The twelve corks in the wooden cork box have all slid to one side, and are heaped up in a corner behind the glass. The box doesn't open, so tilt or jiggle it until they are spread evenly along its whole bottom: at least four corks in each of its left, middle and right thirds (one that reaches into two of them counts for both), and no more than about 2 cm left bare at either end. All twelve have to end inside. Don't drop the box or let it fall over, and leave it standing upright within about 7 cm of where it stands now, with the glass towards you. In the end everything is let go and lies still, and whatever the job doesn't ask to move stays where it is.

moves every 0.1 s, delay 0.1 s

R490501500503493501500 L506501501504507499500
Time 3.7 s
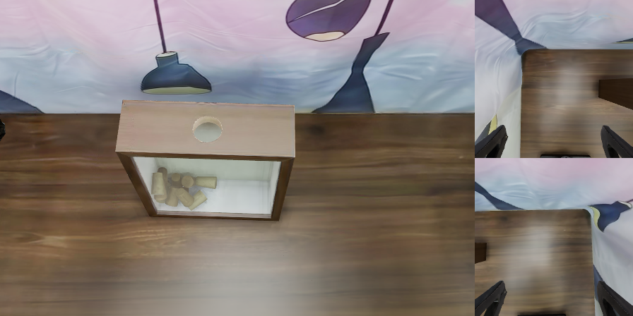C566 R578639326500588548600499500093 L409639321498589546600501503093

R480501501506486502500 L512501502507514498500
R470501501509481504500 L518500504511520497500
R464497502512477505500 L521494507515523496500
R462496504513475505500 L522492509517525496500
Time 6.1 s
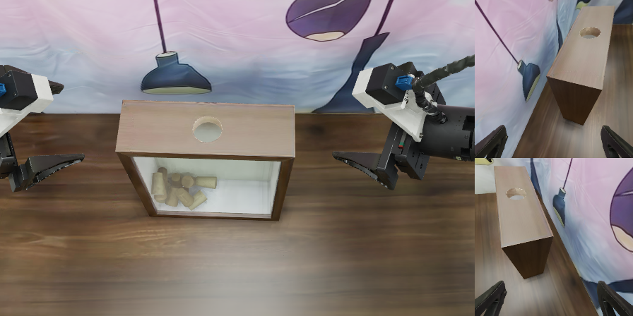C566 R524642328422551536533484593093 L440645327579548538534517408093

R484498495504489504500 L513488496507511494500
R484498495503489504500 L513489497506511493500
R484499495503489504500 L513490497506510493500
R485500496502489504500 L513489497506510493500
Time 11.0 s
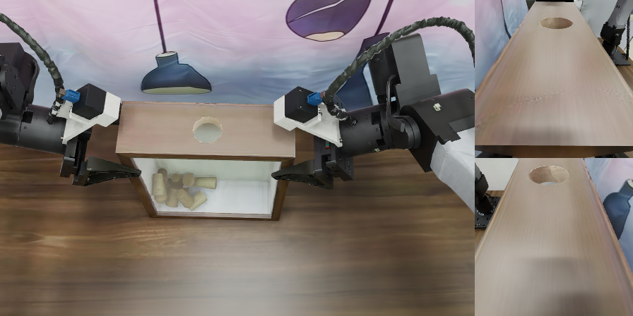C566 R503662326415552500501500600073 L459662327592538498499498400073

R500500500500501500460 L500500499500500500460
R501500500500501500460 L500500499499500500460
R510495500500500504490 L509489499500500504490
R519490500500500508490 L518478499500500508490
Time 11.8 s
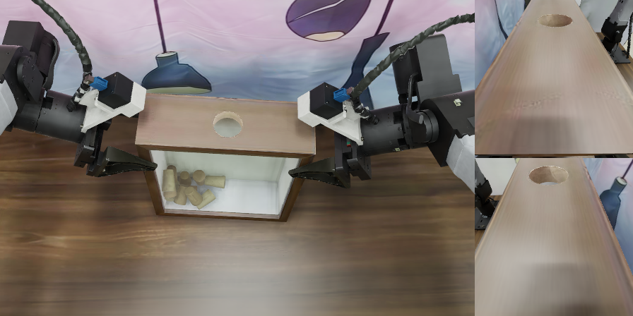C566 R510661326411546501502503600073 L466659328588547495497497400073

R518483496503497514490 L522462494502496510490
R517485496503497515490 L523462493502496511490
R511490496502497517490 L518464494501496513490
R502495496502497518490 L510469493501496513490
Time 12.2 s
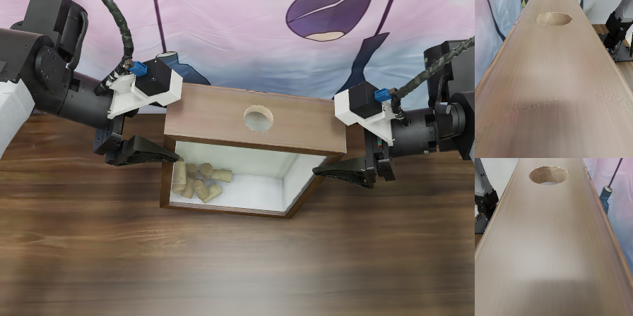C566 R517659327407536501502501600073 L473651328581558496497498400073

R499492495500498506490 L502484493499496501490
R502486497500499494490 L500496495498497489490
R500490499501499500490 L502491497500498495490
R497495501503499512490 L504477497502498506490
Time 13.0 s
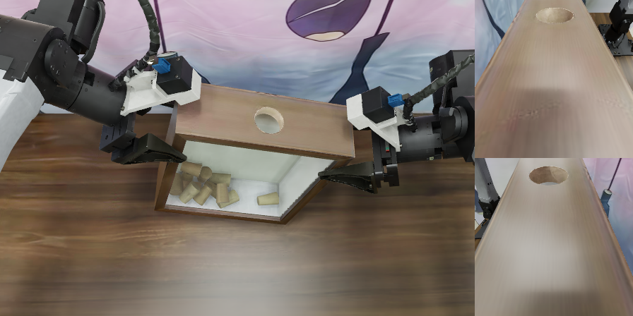C566 R518660326405532500501504600073 L475651327576565496498496400073

R498488499505498510490 L504473497502498498490
R502480499505498499490 L503483496501498487490
R500483500505499502490 L505480496502499491490
R496491500506499514490 L507470496503499502490
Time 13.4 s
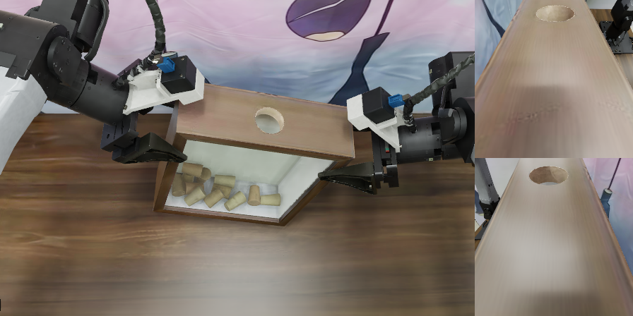C566 R518660326405531500501505600073 L475651327574567496498496400073

R498487499505498510490 L504472496503498498490
R502479499504498499490 L503482495501498487490
R500482500505498503490 L505479495502498491490
R497490500505498512490 L507471495503499500490
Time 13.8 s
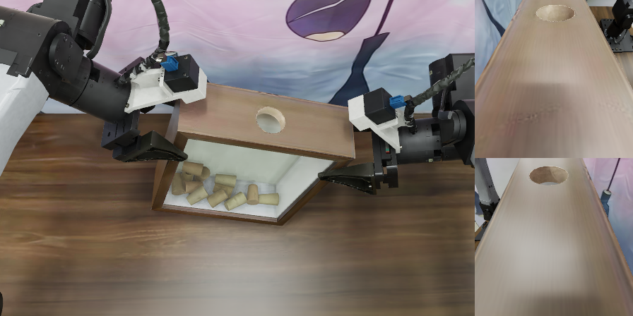C566 R518661326404530500501504600073 L475650327573569496498496400073

R496493498505498518490 L506467495502498505490
R498488499505499509490 L505476495501498497490
R501481499505499500490 L503483496502499487490
R502477500505499494490 L503486496502499482490
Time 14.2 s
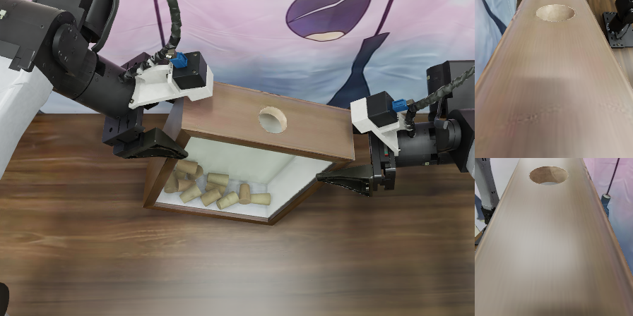C566 R518662326403523500501505600073 L475649327567574496499496400073

R503475499505499492490 L504487495502499480490
R502477499505498496490 L504483494502499483490
R499482498505498503490 L505477493502499491490
R497487498505498510490 L505472494502499497490
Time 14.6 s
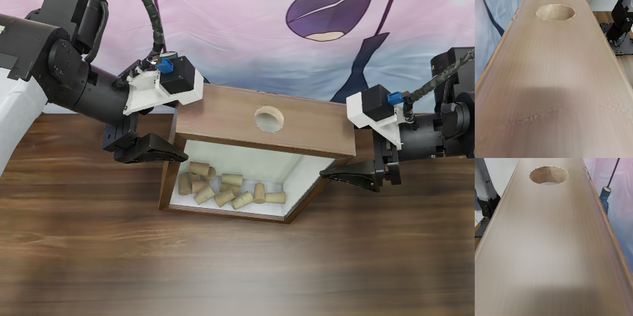C566 R519660326406533500502504600073 L475651328575566496498496400073

R496489499505498512490 L504471494502498499490
R497488499505498511490 L503473495502498498490
R498488499504498508490 L504476495501498496490
R499487499504499507490 L504477496501499494490
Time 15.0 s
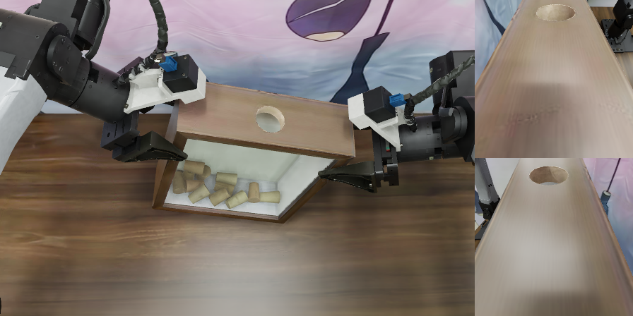C566 R518660326404529500501504600073 L475650327572569497499497400073

R499487499504499507490 L504478496501499494490
R499488498504499506490 L504479495501499494490
R499488498504499506490 L504480496501499493490
R500488498503499505490 L505481495500499493490
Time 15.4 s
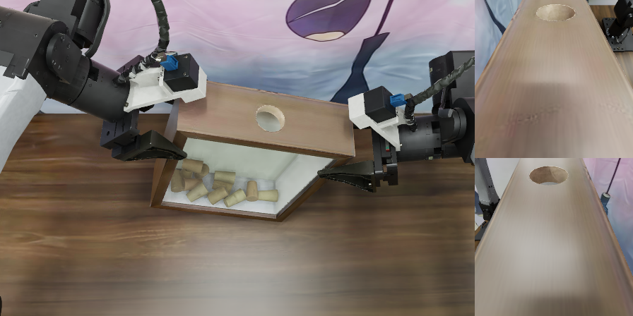C566 R518660326404528500501503600073 L475649327571570497499497400073

R500489498503499505490 L505482495500499493490
R500490499503499505490 L506483496501499493490
R500491499503499504490 L505485496500500493490
R500493500502499503490 L505489498500500494490
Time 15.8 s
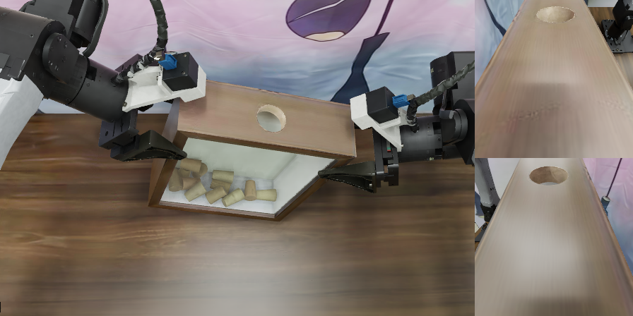C566 R518659326403526500500502600073 L475647327572570498500498400073

R500496500 L505492499499500495490
R500497501 L504495500499500495490
L504496499499500496490
L503497500499501497490
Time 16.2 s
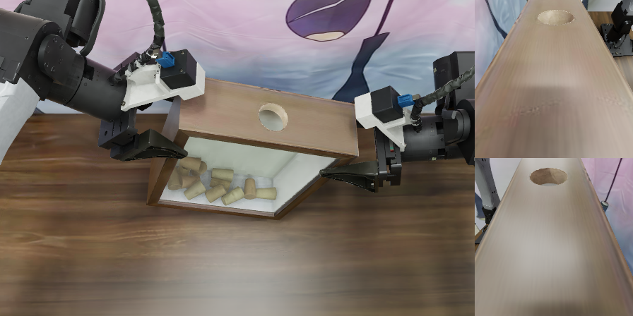C566 R518657325403524500500501600073 L475645326573568499500498400073

L503497500499501497490
L503498500499501497490
L503498500500501497490
L503498500
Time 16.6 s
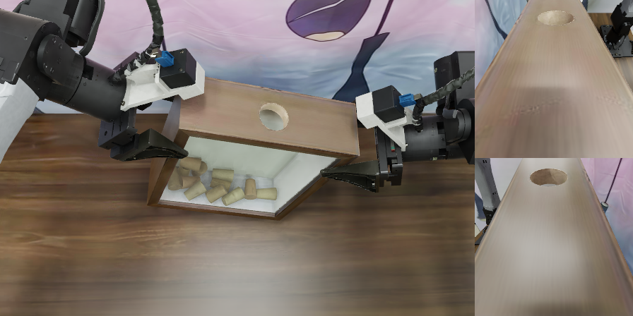C566 R518657325403523500500502600073 L475645326574568499500498400073

R499501501 L503499500
R499502501 L503499500
R499502500 L503499499
L503499499
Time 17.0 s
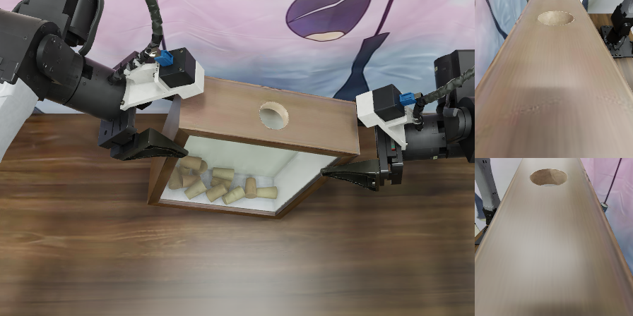C566 R518657326403523500500501600073 L475645326574568499500499400073

L503499499
R498504501501500502490 L502498499499501500490
R497506501501500504490 L502497499499501502490
R499500501500500495490 L500503499499501494490
R502494499500500486490 L498512499498501486490
R500500499499500493490 L501507497498501494490
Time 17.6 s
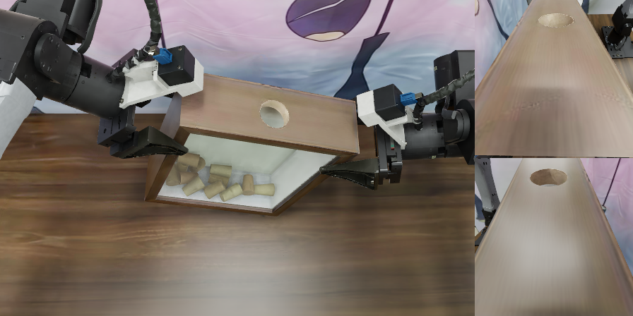C566 R518656326403523500500500600073 L475644327575566500501500400073

R498509498499501506490 L504495497498501507490
R500505496499500502490 L502499497497501503490
R503497496499500490490 L500508497497501492490
R501501498499501494490 L501507497498501498490
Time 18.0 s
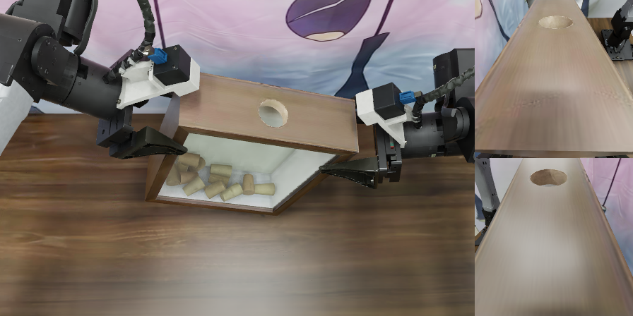C566 R518656326403523500500500600073 L475644327577564501501500400073

R498509498499501504490 L504499497498501508490
R498513496499501509490 L503495497497501513490
R500507496499501501490 L502502497497501505490
R501500498499501491490 L499510498498501497490
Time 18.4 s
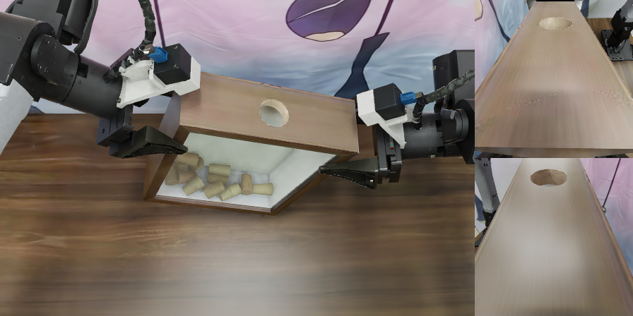C566 R518657326402519499500500600073 L475643327575566501501500400073

R503497498500501486490 L499514498498501492490
R503495498500501484490 L500514498498502490490
R502497498499501488490 L500512497498501493490
R501504497498500495490 L501507497497501500490
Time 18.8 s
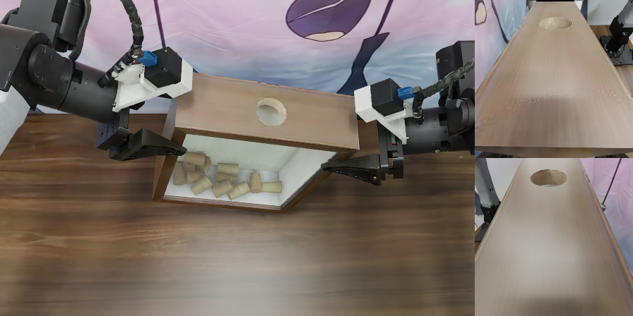C566 R519655327404528500500499600073 L475645327581559501500501400073

R499509497498500501490 L501503496496500507490
R498509497498500503490 L500501497497500509490
R498510497498500503490 L500502497497500508490
R499510497 L500506498496500506490
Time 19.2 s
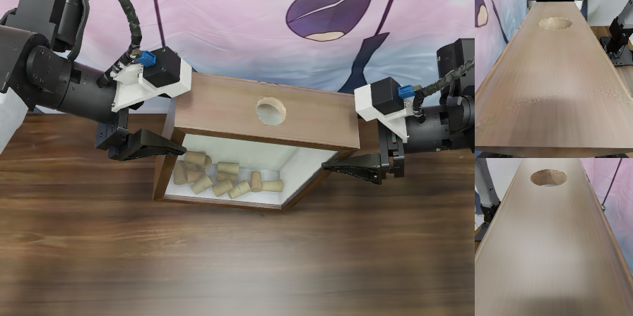C566 R518654327403526500500498600073 L475643327580560502501502400073

R500510497 L501508498496501505490
R500509497 L501508498496501504490
R500509497 L501508498496501504490
R500508497498501498490 L501508499496501504490
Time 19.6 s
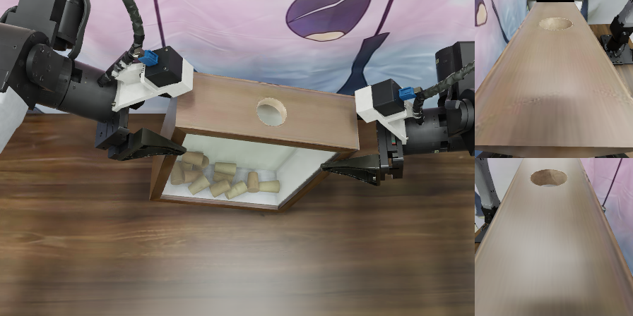C566 R518655326403525500500499600073 L475644327579561501501501400073

R500506498 L500506499497501503490
R500504500 L500505499499501503490
R501502500501501497490 L500504499
R501502500502501497490 L500503499
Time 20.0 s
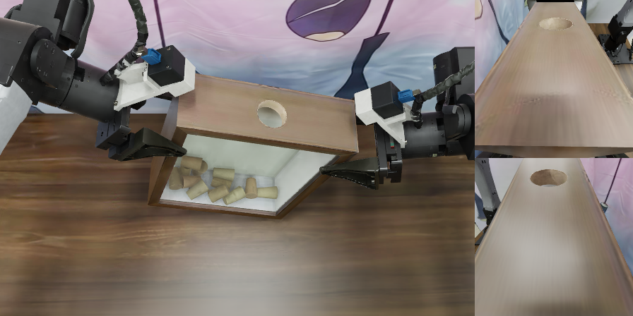C566 R518656326403524499500502600073 L475645327579562499501498400073

R501502500501500497490 L500504499
R501502500501500497490 L500504499
R501503500501500497490 L500504499
R501502500501500497490 L500504499
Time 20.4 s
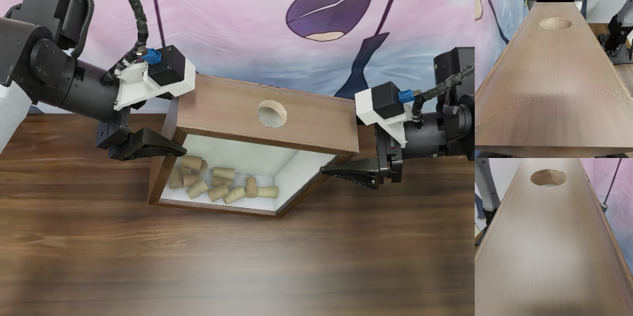C566 R518656326403524500500502600073 L475644327579562499500498400073

R499506500501500504490 L503497500500500509490
R498511501501500512490 L506490500500500517490
R501505500501500504490 L503498499500500508490
R502495500501499491490 L498509498499499495490
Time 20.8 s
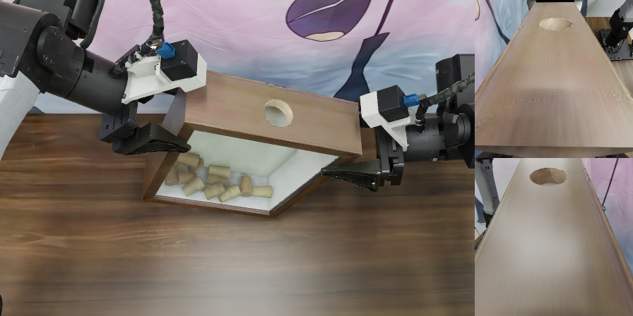C566 R519658326402518500501502600073 L477642327573568498500498400073

R498497501502499497490 L497505498500499499490
R495505502502499509490 L500495499501499510490
R497503500501499505490 L499499499499499506490
R501494500500499493490 L497508498498499494490
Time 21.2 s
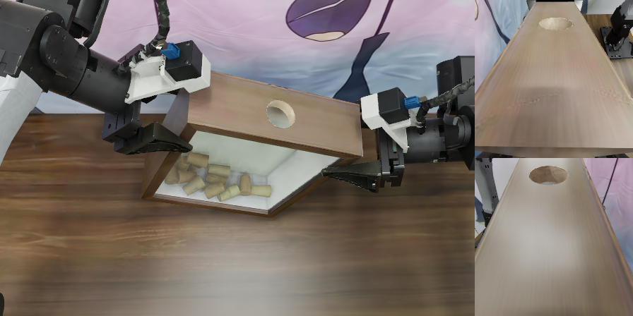C566 R519658325402517501501502600073 L477642327572570499499498400073

R499495503502499497490 L497503500500499498490
R496503503502499507490 L500496500501499508490
R494508500501499513490 L501493499500499513490
R497503500500499504490 L499501498499499505490
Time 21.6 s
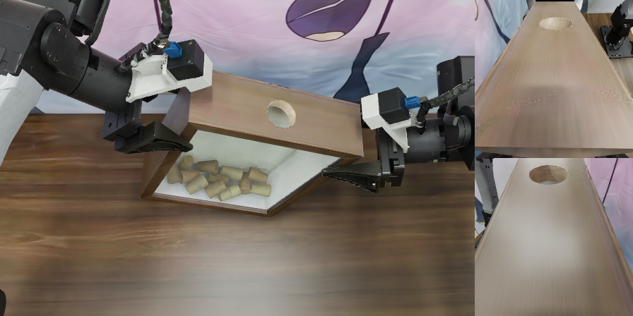C566 R519658325401516501501502600073 L477641327570571499499499400073

R499493503502499495490 L496506500500499495490
R501488505503499490490 L495508501501499489490
R502489503502499488490 L495510500500499488490
R501493501500499492490 L496509499499499491490
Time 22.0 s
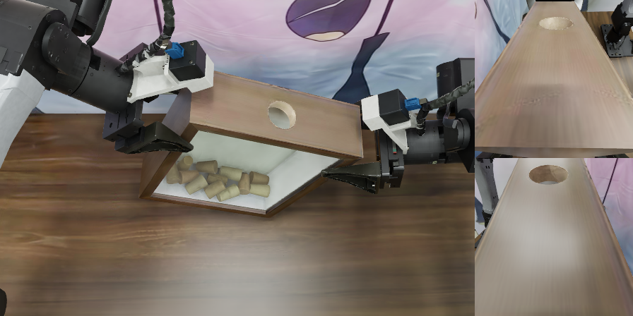C566 R519658326402520501501501600073 L477642327573569499499500400073

R499498500499499499490 L498504498498499499490
R497503500500499506490 L499499498499499505490
R496504501501499508490 L499497499499499507490
R496504501500499507490 L499499499499499506490
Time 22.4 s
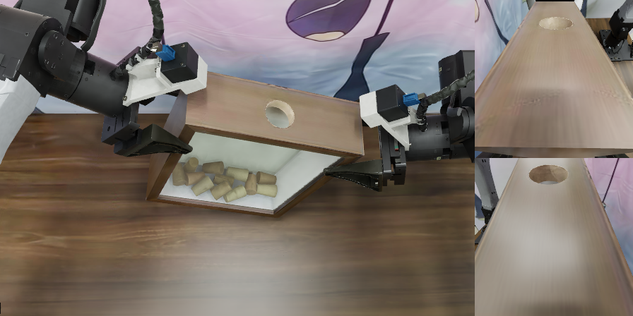C566 R519657326403523501501501600073 L477643327575567499499499400073

R497501501501499504490 L498501499499499503490
R498499501 L498501499
R498499501 L498501499
R498499501 L498501499
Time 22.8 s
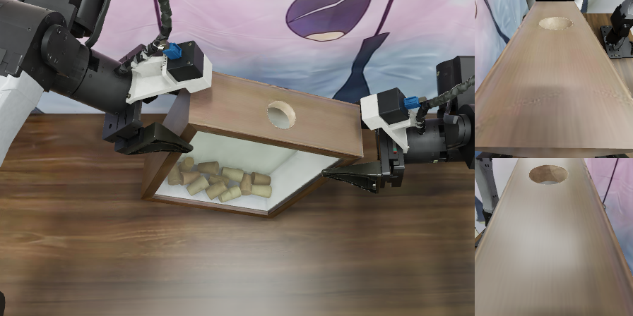C566 R519658326402520501501501600073 L477642327572569499499499400073

R498499501 L498501499
R498499501 L498501499
L498501499
R498499501501499496490 L495509499499499496490
R497498501500499491490 L492517499499499491490
R491498501500499486490 L485524499499499486490
R485497502501499484490 L479525500500499484490
R477497503502500484490 L472525500500500484490
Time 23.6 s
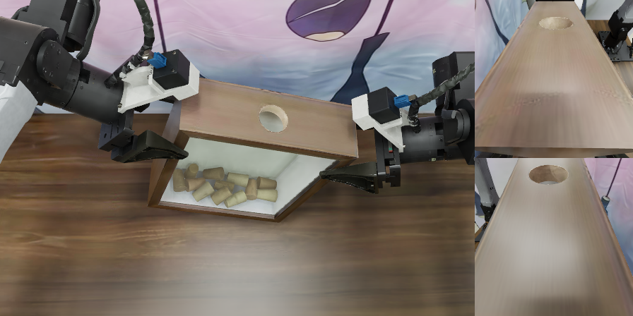C566 R518659325404529500501503600073 L475647326579562498500497400073

R473497503503501485490 L468524501501501484490
R477494503504501488490 L474517501503501487490
R479494504505501489490 L477515500504502488490
R481496503504501490490 L479516501503501489490
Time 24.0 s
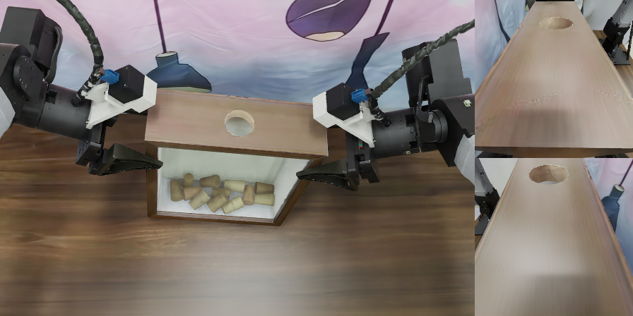C566 R510659326409543499500503600073 L465654327587550499500497400073

R482499501502501490490 L480517500501501489490
R484499499501501492490 L483516498500502490490
R486499499500501493490 L486513497500501492490
R490501499500500495490 L490512496500501494490
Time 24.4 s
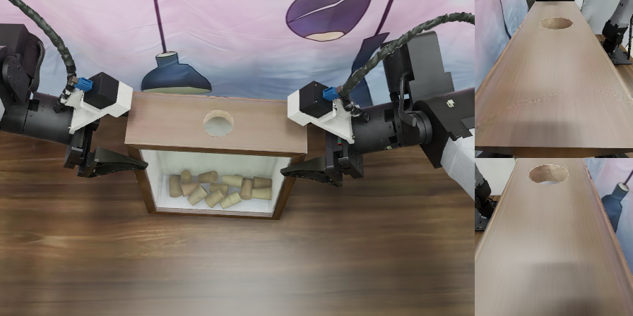C566 R506660326413549501502501600073 L461658328590543498499499400073

R493503498 L493512494499500496490
R495506498 L495513494498500497490
R496508498 L495514495498500498490
R497511498 L496515495
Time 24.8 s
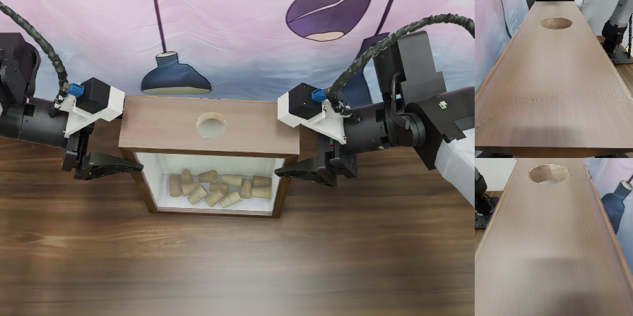C566 R504661326415552502502500600073 L460660328592540499498500400073

R497510498 L496514495
R497508498 L496512495
R497507498 L496511495
R497507498 L496511495
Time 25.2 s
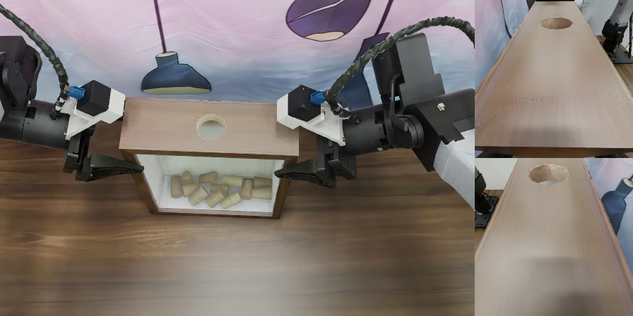C566 R504661326415552502502500600073 L460661328592540499498500400073

R497507498 L496511495
R497507498 L496511495
R497507498 L496511495
R497507498 L496511495
R497507498 L496511495
R497507498499500500520 L496511495498500499521
R497507498499500500520 L496511495498500499521
R497507498498500500518 L496511495497500499519
R503507499495502499500 L493518494498501504500
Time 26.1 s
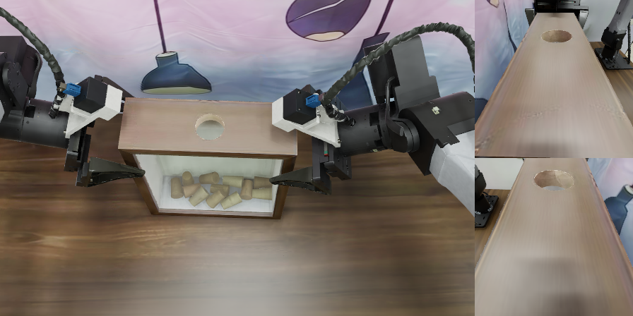C566 R502661326414551502500496600092 L461659328594535499499500400092

R506507499494502498500 L492519495498501506500
R505507498494502498500 L493517496499501506500
R516502497495505499500 L482509497500496506500
R524497498497508500500 L474502498500492505500
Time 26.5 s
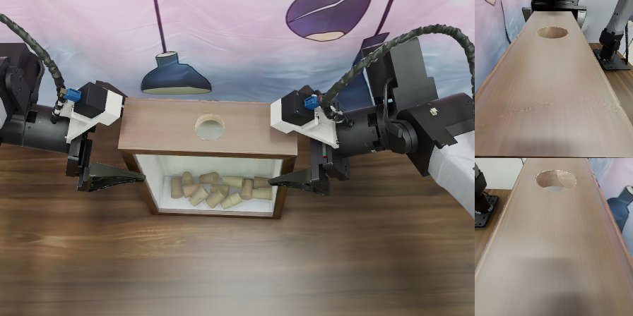C566 R502662326414551502500496600092 L460661327594534498499499400092

R527492498498509500500 L471495499501490504500
R526476497505509502500 L472478498508490505500
R525466496509509503500 L474466496514490506500
R517475496507506502500 L482471495513494505500
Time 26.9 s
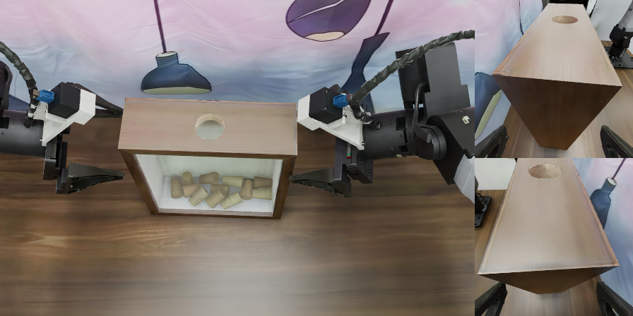C566 R511659326414551511510494599092 L451660328593536510510501401092

R508485497503503501500 L491481497508497504500
R501499499 L498492499504500503500
R500503500 L498496500502500503500
R500502500 L498496500502500503500
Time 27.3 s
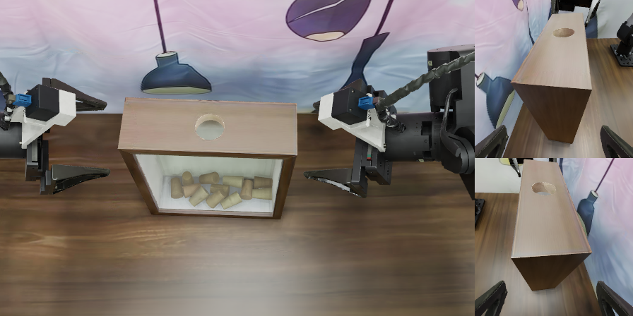C566 R515653326414548518514488598092 L448655327591537516514508401092

R500502500 L499496500502500503500
L499496500502500502500
L499497500
L499497500
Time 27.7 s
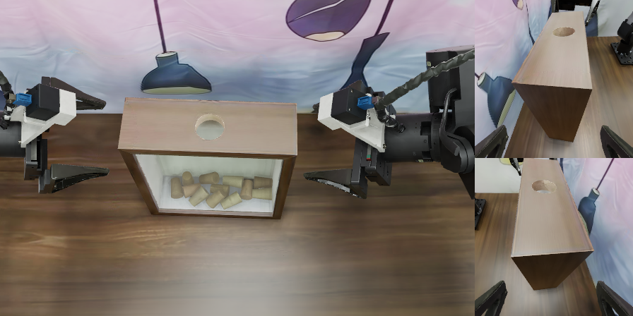C566 R515654325414549517514490599092 L448655327591538516514509401092

L500497500
R500498501 L500498499
R500498501
R500498501
